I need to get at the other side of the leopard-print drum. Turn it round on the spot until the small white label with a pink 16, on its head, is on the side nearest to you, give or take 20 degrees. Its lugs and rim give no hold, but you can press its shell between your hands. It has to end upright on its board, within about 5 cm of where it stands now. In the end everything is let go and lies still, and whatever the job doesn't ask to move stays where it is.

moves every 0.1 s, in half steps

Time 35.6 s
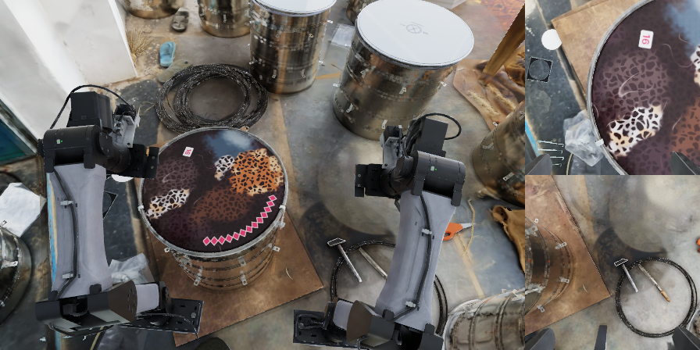C558 R570656344505589546600499491092 L432654357502588547600502492092

R491504504501494502460 L487504501501502497460
R481510507504488505460 L477510500505504496460
R456526519509472512460 L448526503509514490460
R430538529516456520460 L429536506517522483460
R412540538524446523460 L424540510524532480460
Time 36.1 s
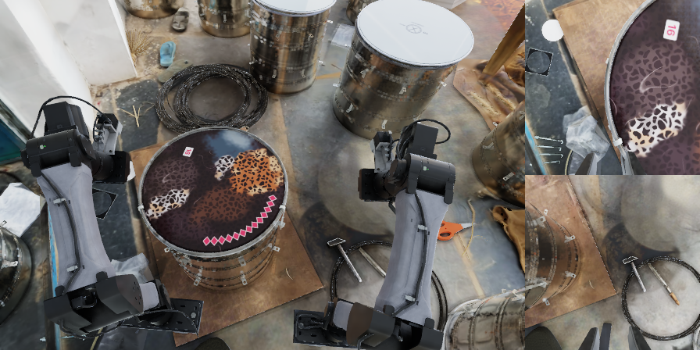C558 R567662345498590544600504497024 L422660356504589545600498496024

R405534543532440526476 L435538516533540479477
R404534545534436528494 L451544523535546480495
R405538547537436529500 L452554527536548478500
R404544545539434528500 L457562527536546478500
R405546543539434530500 L459566526536544478500
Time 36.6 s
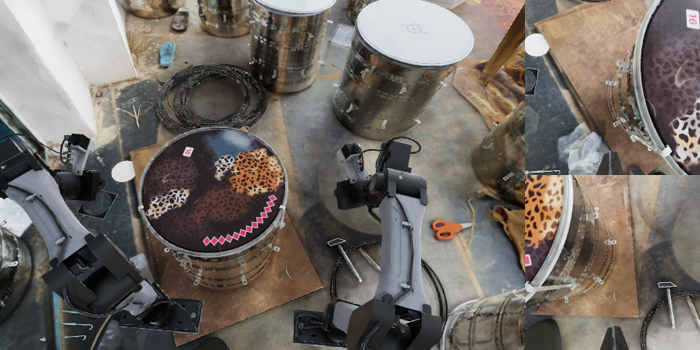C558 R552677350468583545593520530000 L405674356523581553597484482000

R409550541539434530500 L469570525539542479500
R411558542540434532500 L473574523539540479500
R415572541536434531500 L477580519539538479500
R418576538536434531500 L479582519539534479500
R425566533537440531500 L489576515535530480500
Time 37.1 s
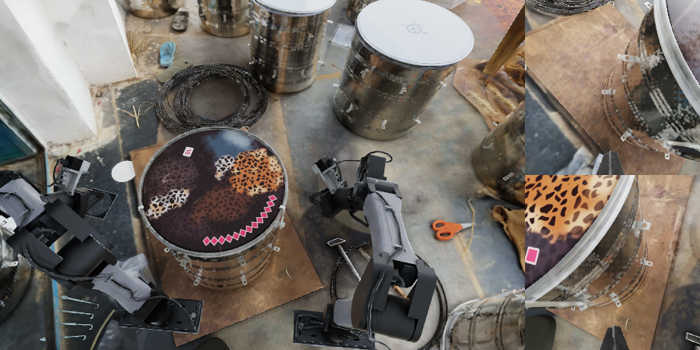C558 R538697356438569537571529565000 L395696358546568557588475459000

R432558528537444529500 L497568514533526481500
R443538520533456526500 L502548512530520484500
R452526514528464522500 L506534510526514484500
R464508505522474517500 L509512507520508486500
R471498503516480515500 L511500506517504487500
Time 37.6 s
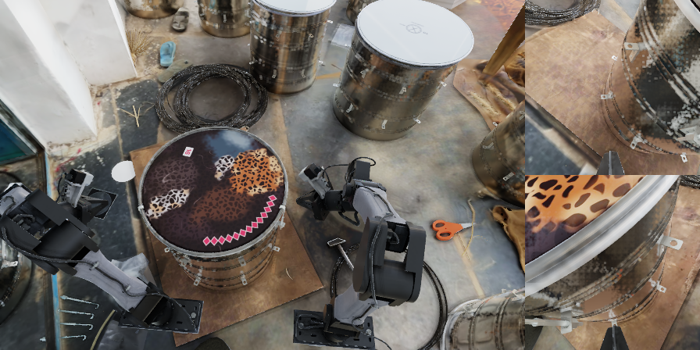C558 R532707360425559530553526581000 L393707360555560558581476447000

R477492496509486514500 L512490504512502487500
R478492493507488512500 L511490502510500486500
R480492493505490513500 L513490501507498485500
R480492493502492512500 L513490501507498485500
R480492493501492513500 L513488501507498485500
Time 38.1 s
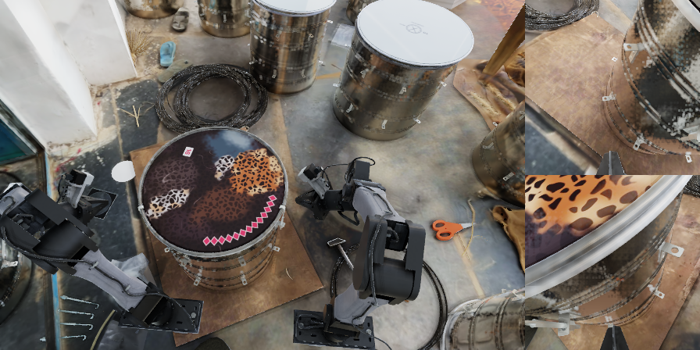C558 R531707361424558531551523583000 L393708360556559558581478445000

R482494492501492513500 L513488501505498485500
R482494492501492513500 L513488501505496485500
R482494492500492511500 L513488501505496485500
R482492492500494511500 L513488501505496485500
R482492492500494511500 L513488499504496483500
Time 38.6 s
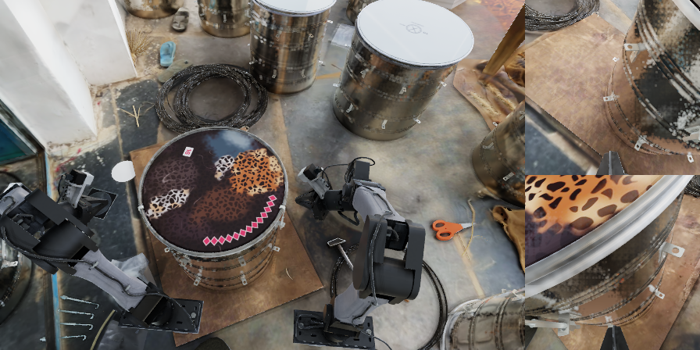C558 R531707361424558530551523583000 L393707360556559558581479445000

R482492492500494511500 L515488499504496483500
R482492492500494511500 L515490499502498484500
R482492492500494511500 L514492497502498484500
R482492492500494511500 L514492497501498485500
R485494493500494511500 L514492497501498487500
